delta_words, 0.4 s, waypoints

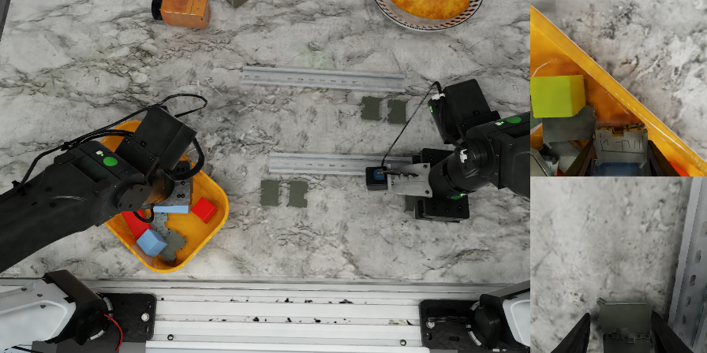R 212 696 181, -18 98 -1, 5 2 100, 53. L -191 683 210, 0 95 30, 100 0 -1, 46. Camera 712, -5 95 30, 100 5 0

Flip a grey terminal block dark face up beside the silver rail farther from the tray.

R left 13 up 65 away 12 tipaway 2 cw 2 tipleft 5 close 1 L right 1 up 80 near 2 tipnear 4 ccw 1 tipright 21 close 10
